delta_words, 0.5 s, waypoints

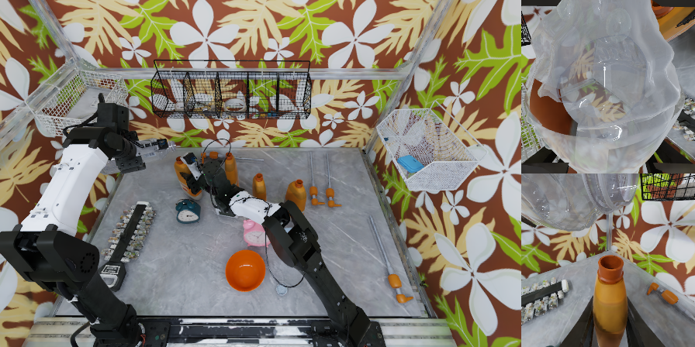R -271 641 528, -80 16 58, 59 0 81, 35. L -407 534 509, -24 79 57, 25 61 -75, 73. Camera 800, 0 78 63, 100 0 0

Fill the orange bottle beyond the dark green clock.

R up 3 tipaway 0 close 19 L left 1 down 14 near 9 tipnear 4 ccw 1 tipleft 1 close 12
